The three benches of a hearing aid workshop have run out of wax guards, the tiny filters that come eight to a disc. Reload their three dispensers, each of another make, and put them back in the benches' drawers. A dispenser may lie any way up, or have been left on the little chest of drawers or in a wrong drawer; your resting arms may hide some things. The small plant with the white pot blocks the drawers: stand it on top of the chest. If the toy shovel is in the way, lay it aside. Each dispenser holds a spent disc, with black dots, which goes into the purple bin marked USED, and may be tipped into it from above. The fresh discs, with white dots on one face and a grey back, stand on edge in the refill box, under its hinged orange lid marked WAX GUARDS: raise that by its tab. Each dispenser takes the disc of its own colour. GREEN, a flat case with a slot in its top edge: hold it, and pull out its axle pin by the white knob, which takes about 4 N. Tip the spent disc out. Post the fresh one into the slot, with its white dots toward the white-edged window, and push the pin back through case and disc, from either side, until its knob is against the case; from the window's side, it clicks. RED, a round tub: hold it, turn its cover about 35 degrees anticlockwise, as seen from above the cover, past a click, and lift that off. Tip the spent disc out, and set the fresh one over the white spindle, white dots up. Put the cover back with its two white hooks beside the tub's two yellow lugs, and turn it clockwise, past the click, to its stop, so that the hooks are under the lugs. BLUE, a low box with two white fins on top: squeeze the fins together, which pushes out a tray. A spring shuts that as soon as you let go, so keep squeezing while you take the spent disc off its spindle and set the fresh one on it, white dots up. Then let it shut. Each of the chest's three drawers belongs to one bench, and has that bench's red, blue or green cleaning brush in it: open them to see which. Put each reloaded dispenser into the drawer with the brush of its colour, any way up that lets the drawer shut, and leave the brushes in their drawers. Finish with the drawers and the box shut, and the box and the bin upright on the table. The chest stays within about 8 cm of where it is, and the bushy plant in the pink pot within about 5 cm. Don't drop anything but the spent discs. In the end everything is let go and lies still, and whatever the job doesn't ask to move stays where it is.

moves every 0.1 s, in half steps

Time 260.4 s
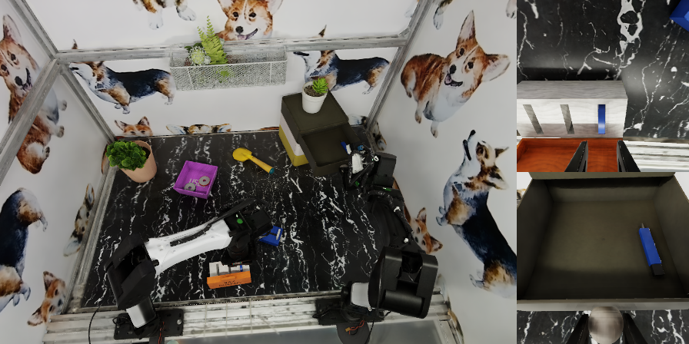C556 R567695386476557579596499530029 L480722313500600492599502516026

L502548494498500496494
L496546492498500500494
L498534494
L500522494
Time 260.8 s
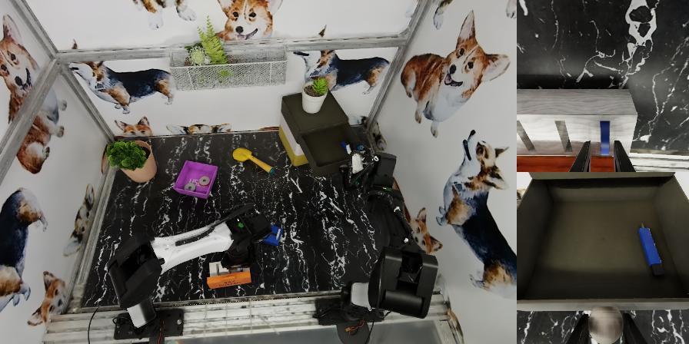C556 R567695386476557579596499530029 L479727312499600491599502516021

L502514496
L500510494
L498510494
L498510494
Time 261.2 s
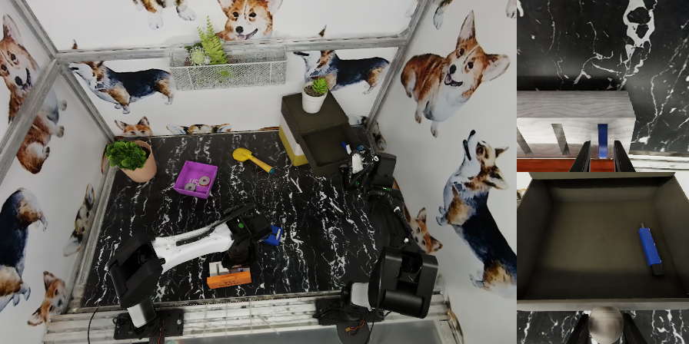C556 R567695386476557579596499530029 L480728312499600491599502516021

L498508494498500498479
L502504496498500498479
L500502496498500498494
L500502496498500500495
L500502496498500500495
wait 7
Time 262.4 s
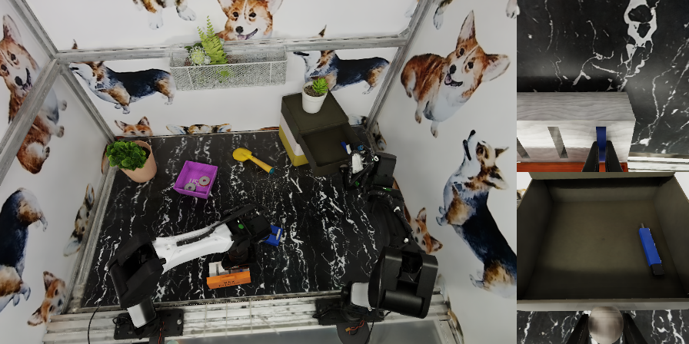C556 R567695386476557579596499530029 L480729312500600491599502516006

R496508492494500500522 L490468494
R495516484490498502522 L484434489498500504495
R499484480494498500515 L484408495500498502495
R508408498518494491500 L490386506502494496495
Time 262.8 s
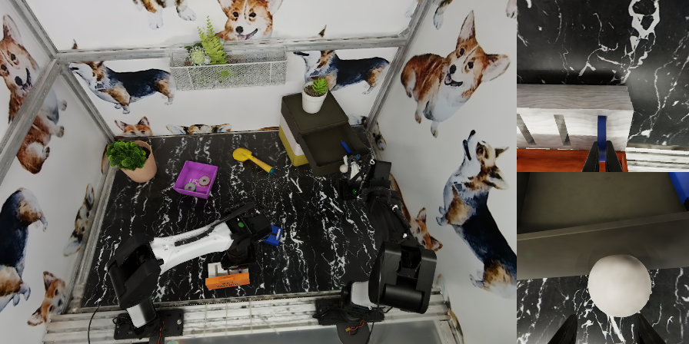C556 R565708377474572565596513525050 L479724311498599489599503516006

R509354516531496487500 L480396509504490492495
R513322525539498486500 L470420509506486492495
R499336516531504489500 L436448507504478496495
R484370499516512493500 L412468506504470498495
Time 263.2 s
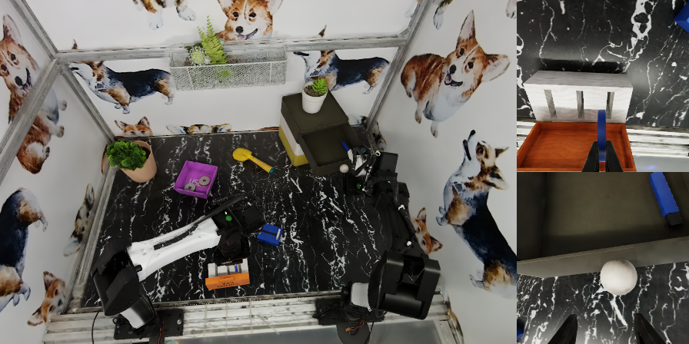C556 R566698376474573564596515522050 L476715312502600491598500521006

R457408480500520498509 L382478501502466500495
R435426471490524502509 L374478500502464500495
R423444471486532501505 L376474504504462498495
R423454475486538499500 L380472507506462496495
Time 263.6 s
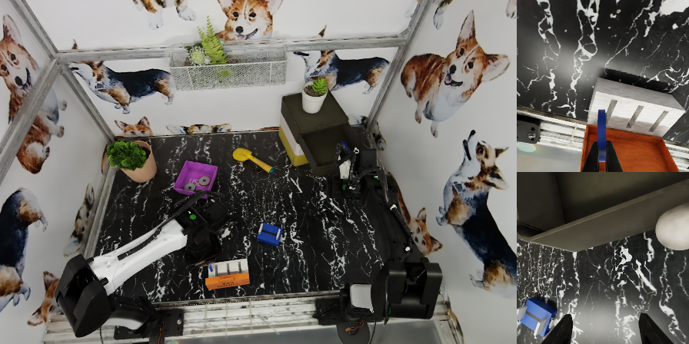C556 R553698365479587545598521505058 L453715311503600491590501544006

R421468478490542492509 L404476508506468496495
R419480482497544488509 L426478507508476496495
R416486488507542486505 L460482504506490496495
R414486494517542487500 L480484503
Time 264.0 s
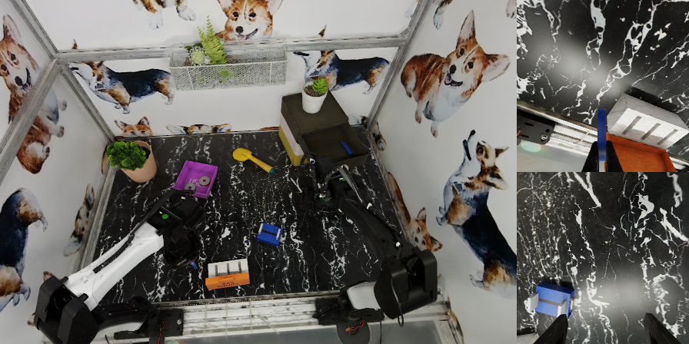C556 R537705353493596529598511486066 L442714312506600494582499557006

R406486504529540489509 L492484504
R398494507534538492509 L494484504
R394504507540534494505 L494484504
R392510505544530496500 L494484504
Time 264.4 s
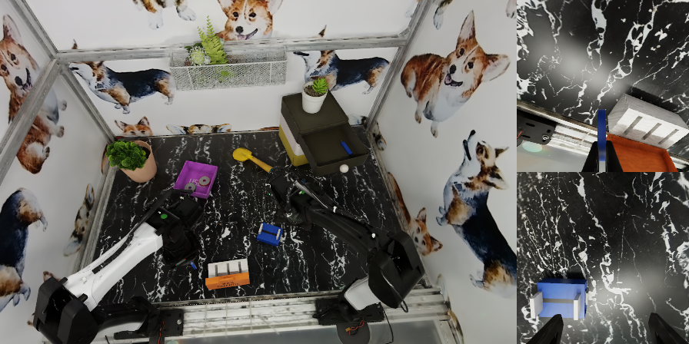C556 R522713344511595528596497473075 L442713312506600494582499557006

R390522501546522496508 L496484504
R386530499546516498508 L498486504
R398522505542508504506 L502490506
R407510514536502508500 L502492506
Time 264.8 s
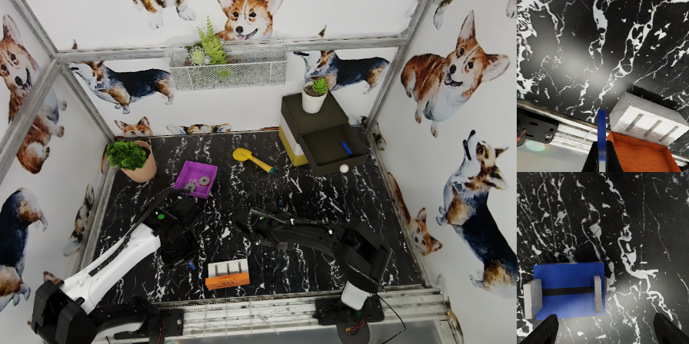C556 R511724336524591534594487468083 L441712312507600494583498556006

R429482531533500516500 L502494506
R438466541529498521500 L502496504
R442454547527496525500
R442452545525492525500
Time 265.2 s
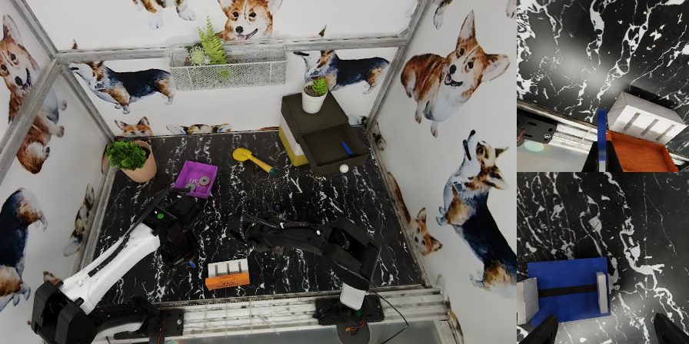C556 R510728335529588537592485464084 L442711312507600495583497556006

R442452543525490523500
R442452543523490523500
R448456540521490521500
R461466528515492517500
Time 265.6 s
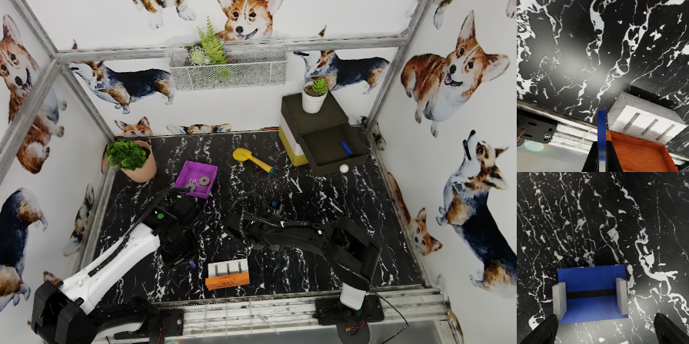C556 R505724339523587544593493464084 L442711312507600495583497556006

R475478515509494512500
R486488507506496508500
R492496502
hold
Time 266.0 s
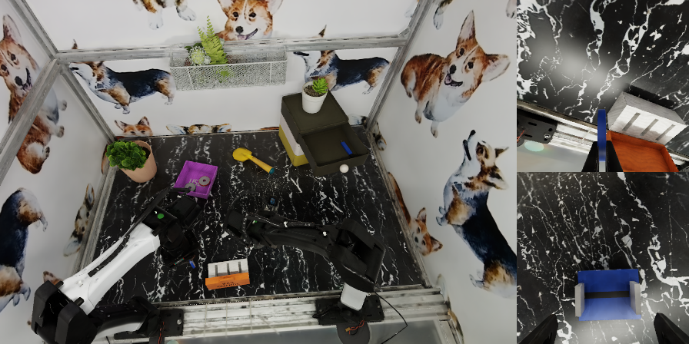C556 R502722341518586548594499466084 L442711312507600495583497556006

R502504498
R504504498
R504504496
R504504496
R504504496
R504504496
R504504496
R504504498
R504502498
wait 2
R496512508500498502500
R489522516502494506500
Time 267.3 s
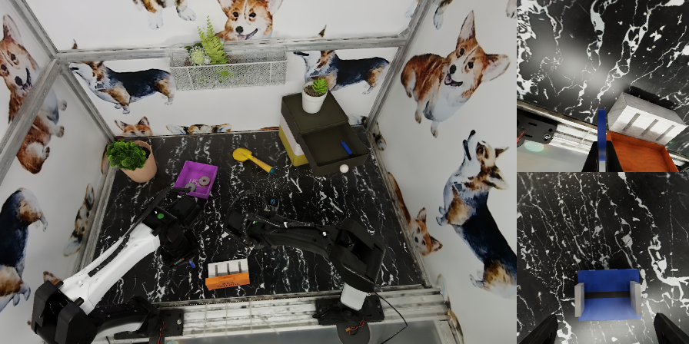C556 R502722341518586548594499467084 L441711312507600495583497556006

R495534520504494504500
R497540522502494504500
R503538520
R507536518500498500500
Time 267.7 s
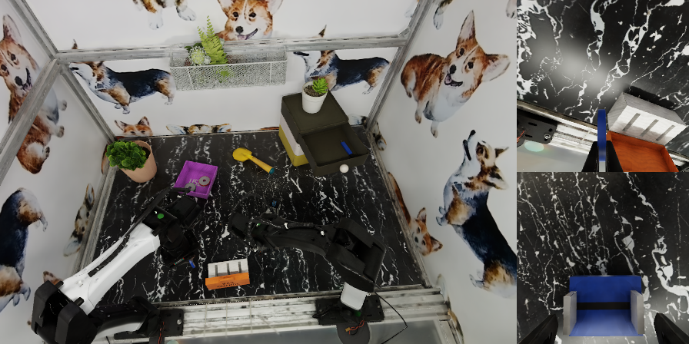C556 R504728342517586548595499469084 L441711312507600495583497556006

R501526512
R496516510
R494512510
R496512508
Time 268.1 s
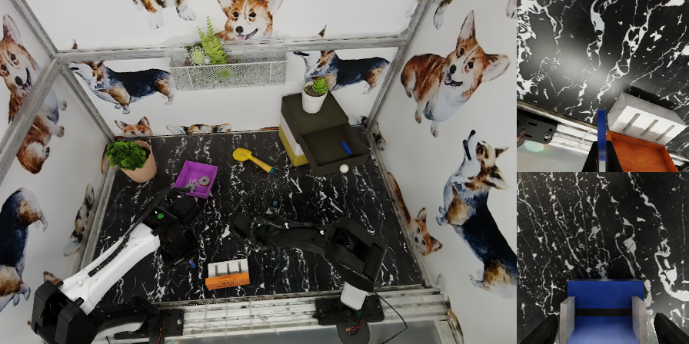C556 R504729343516586549595500469084 L441711312507600495583497556006

R498514506
R498512502
R498506500498500500473
R498502500498500500473
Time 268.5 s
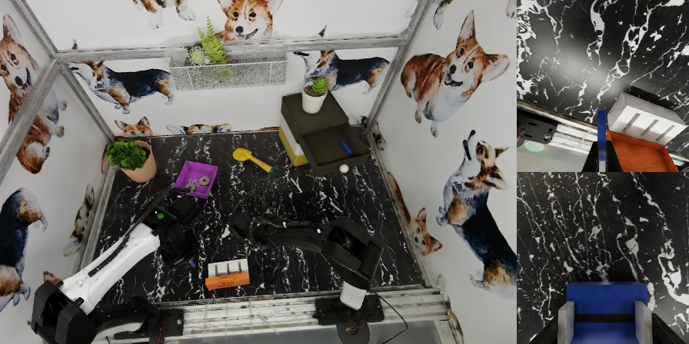C556 R504730343517586549595499470066 L441711312507600495583497556006

R498500498500500502485
hold
hold
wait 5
R502466498498500500500 L491494526514496495495
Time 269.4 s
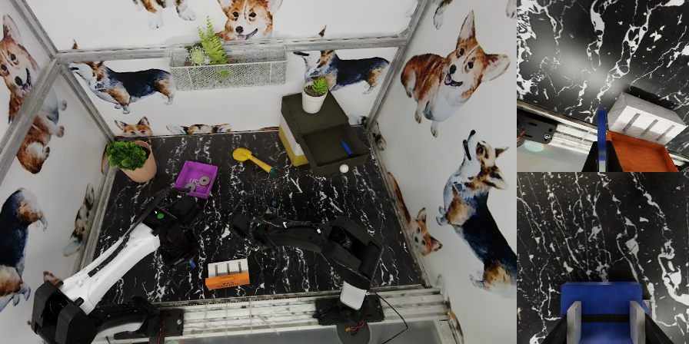C556 R504730343517586549595499470058 L441711312507600495583497556006

R504430496 L484484551527492487495
R484422509498498504500 L469480559533486485495
R463420524502498510500 L460480552531484487495
R434426547507498518460 L473492529518492493495
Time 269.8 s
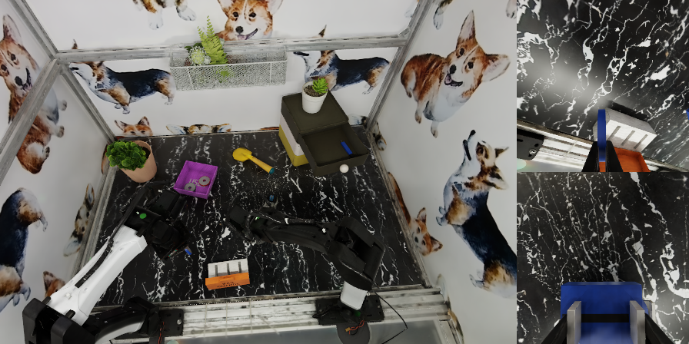C556 R499722345512587548595503470050 L437707321514598512575482563006

R415430564511498525460 L485504511508498498495
R400428578513498529460 L496512500
R390426583515496533480 L498512496
R386422589516496537487 L498512494
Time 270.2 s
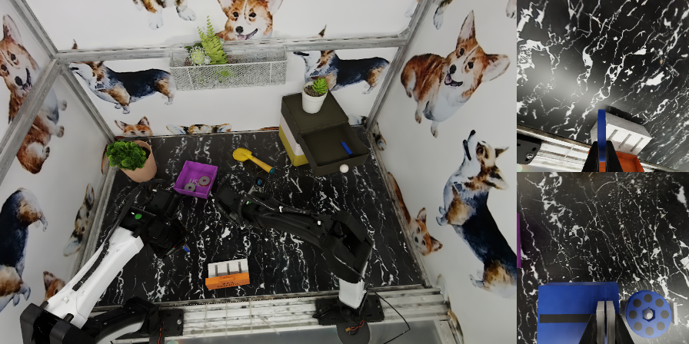C556 R484712356499585552594519471014 L436707322514598514574480564006

R382420591518498539487 L498512494
R380424593518498541487 L498510496
R378428593520498543490 L498504498
R376428593522498547490
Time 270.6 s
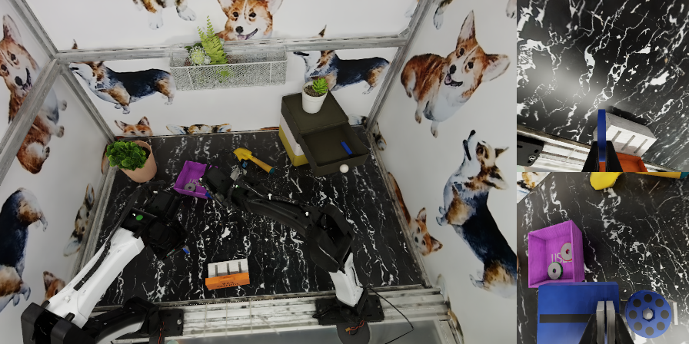C556 R466702370482579559588539473014 L436708322514598513575481563006

R374426594522498549490
R367420598526498555490
R365416600527500559490
R368416596529500563490
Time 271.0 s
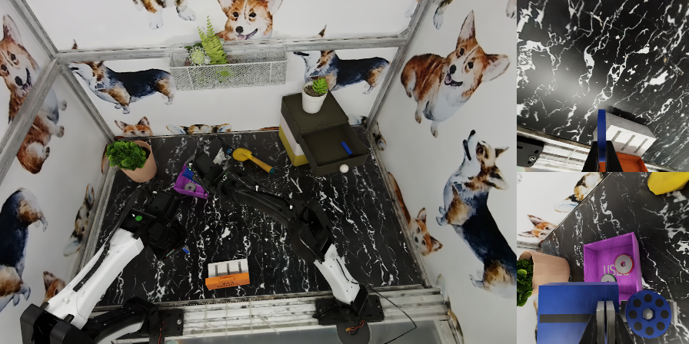C556 R446695383465567566577561479014 L436708322514598514576481562006

R370416594529500567490
R384394585533500574490
R398370580536502580490
R435350559538508582490
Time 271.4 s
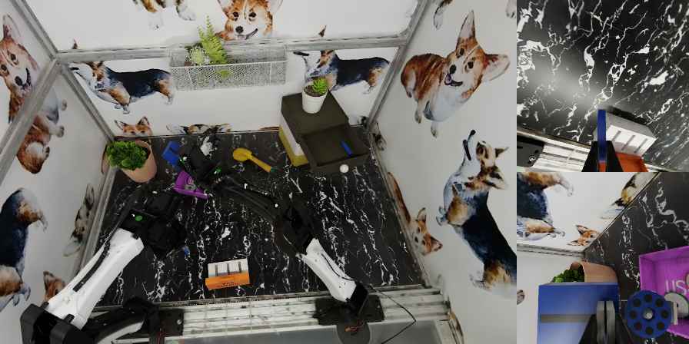C556 R429687395449546572556582488014 L436708322514598514576481562006

R464336544538512584490
R489398528530516579490
R505454518523518577490
R517486513519522579490
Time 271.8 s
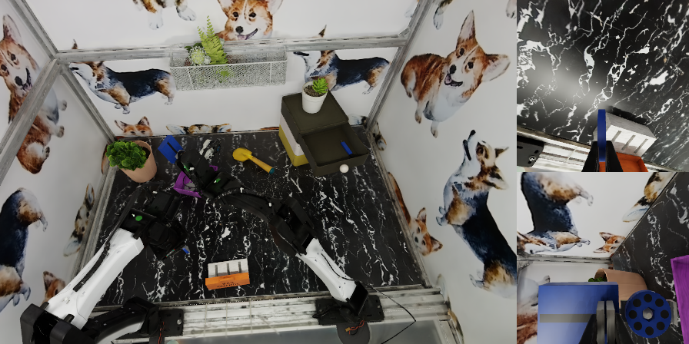C556 R426689398444529577536593490014 L436708322514598514576481562006

R522482511522526587490
R530430507528528597490
R540402506532528602490
R544406502532528602490
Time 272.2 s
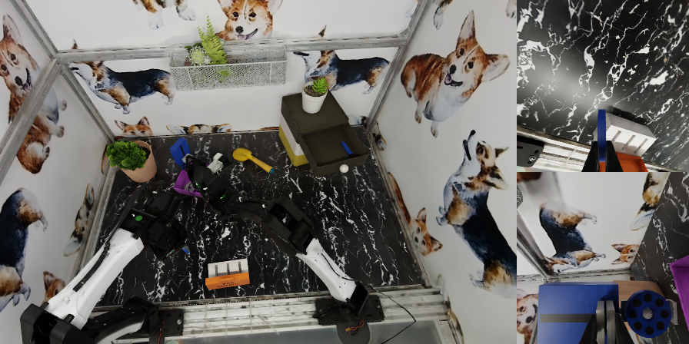C556 R431695400449506586500600493014 L436708322514598514576481562006

R544426496528528597490
R540456492524526591490
R539480488520524585490
R535490486519522579490
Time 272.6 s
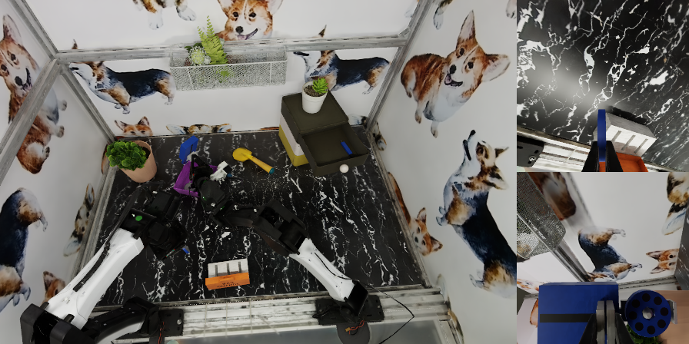C556 R436695400463483591465594504014 L436708322514598514576481562006

R531486487519520575490
R521472487519516569490
R511466484519512561490
R509464486516508545490
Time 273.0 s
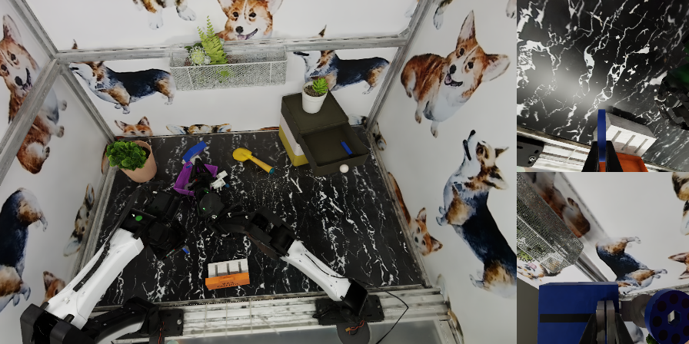C556 R438698400478469592443581513014 L436708322514598514576481562006

R509468488511504531490
R508474490507502518490
R506476492505500514490
R502478492505500512490
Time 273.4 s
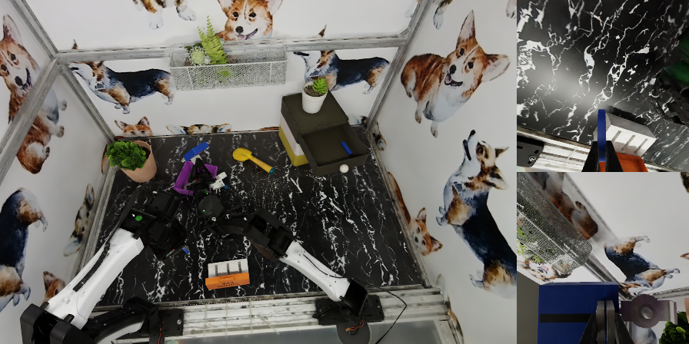C556 R439697399481466592438577516014 L436708322514598514576481562006

R500480494506498510490
R498482494506498508490
R496488494504498506490
R496498496
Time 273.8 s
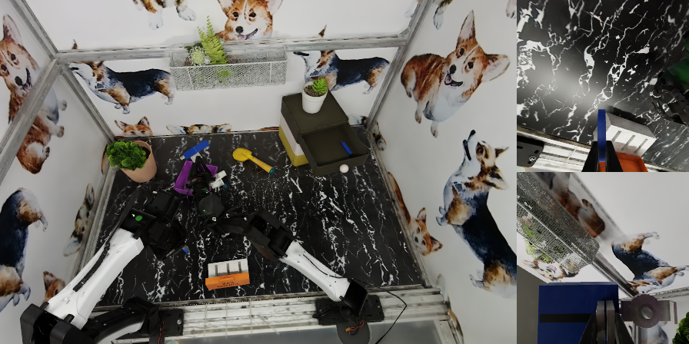C556 R440693399483463591435574518014 L436708322514598514576481562006

R494506498
R496510500
R498506502
hold
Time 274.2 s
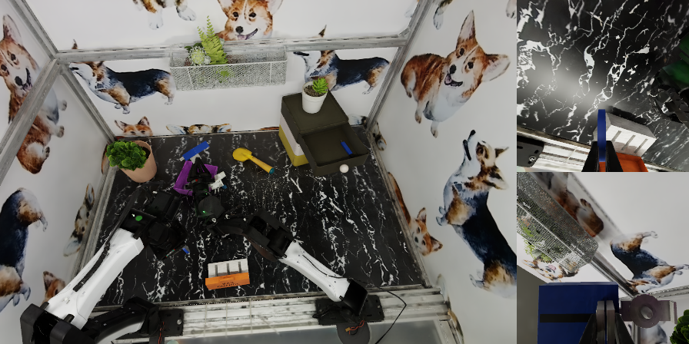C556 R439694398483463591435574517014 L436708322514598514576481562006

hold
hold
R488482507495492468490 L514492511512530493495
R477464513493484438490 L525486519525558485495
R477476511492480410490 L533484523535580482495
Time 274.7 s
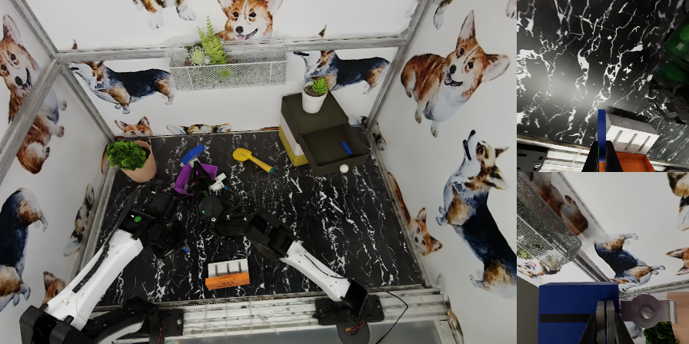C556 R436700398472473592449586510014 L436708323517597516583477551006

R486462505498480404490 L539480526543590480495
R502464500506484402490 L541478526547596480495
R508488492509486396490 L543476528551598482495
R513498487513486394490 L543474528557598483495
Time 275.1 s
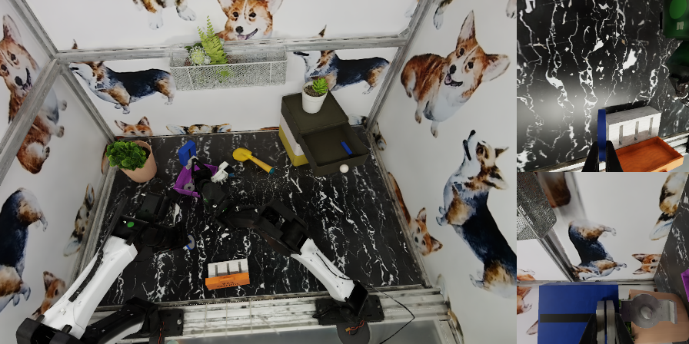C556 R436699398455491589493600506014 L440707326533592524593465508006

R519492483515486395490 L545470528563596485495
R525480483519482397490 L543468528569594485495
R533472483523480399490 L543464530573592487495
R539476480522476401490 L543462530577590489495
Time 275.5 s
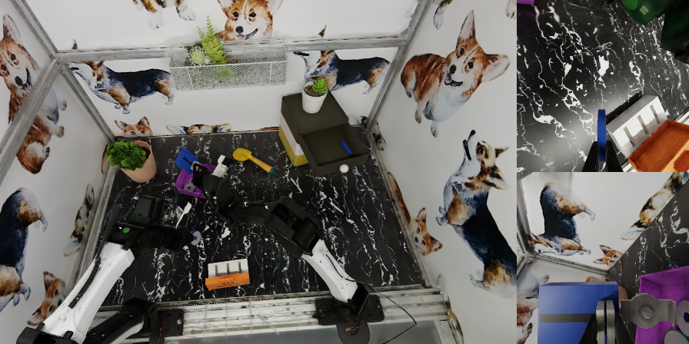C556 R437702395447512584541590513014 L444705329547583530585466461006

R543488478522472401490 L543460530580588492495
R545492474520468403490 L543460530584586492495
R545490472520464403490 L541458530586584494495
R549486468520460407490 L541458530590582496495
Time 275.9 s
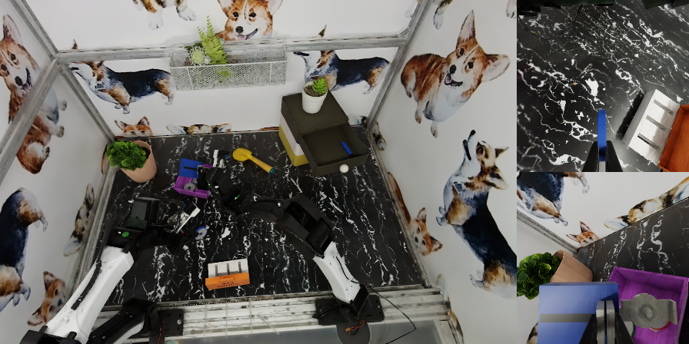C556 R442704391444532576573561529014 L448704333560572535563485424006

R552484464522456409490 L541456528592578496495
R558486459520450413490 L541460528594576498495
R562492455518444415490 L539460528594574498495
R566494451516440417490 L537458528598570500495
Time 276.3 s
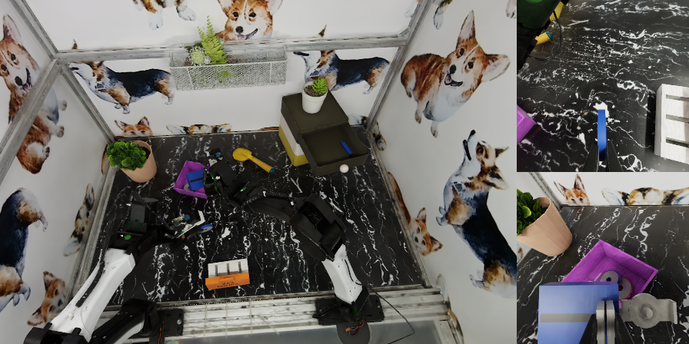C556 R449707385444553564582525551014 L452702336571559539534519408006

R566492449514436421490 L537458526598568500495
R567486445513430427490 L535458522600566502495
R567476441511424432490 L533454521604564503495
R571474435509418438490 L531452519606560503495
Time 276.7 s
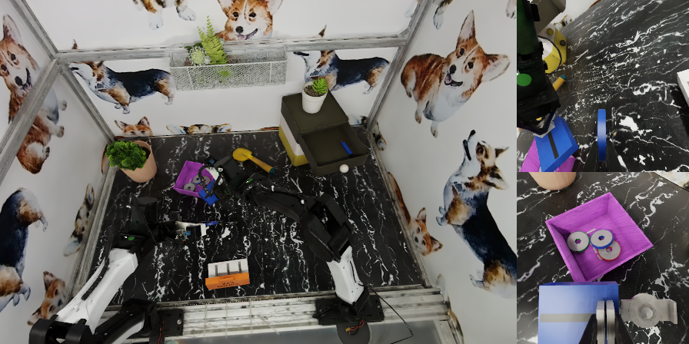C556 R457711378448570549568499574014 L455699338579548539510553416006

R573476431507416442490 L531450515608558505495
R575482425502410448490 L531450513608556505495
R578488419498406452490 L530452511608552505495
R578486413494402460490 L528462507598548504495
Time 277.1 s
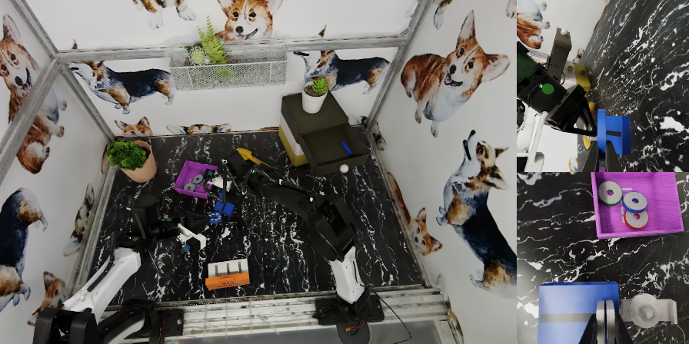C556 R468713368455586525525485596014 L459696340587532538488588453006

R578484409492400466490 L526470505592544506495
R576480403489398475490 L522476505572538503495
R577476397487396481490 L518482503556532502495
R579474395484396491490 L514484497538524500495
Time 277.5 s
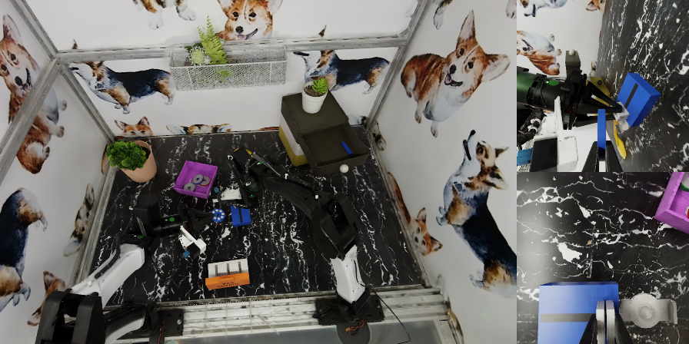C556 R478713358462592500477491597014 L461696342590526534479596483006

R579472395482396497490 L510482494526518497495
R579470399478406505490 L508482492516514495495
R576468405476414509490 L508486492510512494495
R564470421478434509490 L506484498510508494495
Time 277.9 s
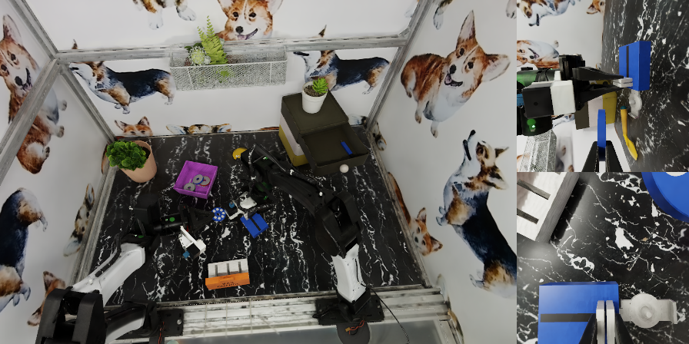C556 R488712348467591477438498579014 L462694342591524533478597491006

R553474432480448509490 L504480506512504495495
R536476448486466507490 L516488511510502494495
R526478459488480503490 L527500513506502494495
R519480467488490501490 L541514514
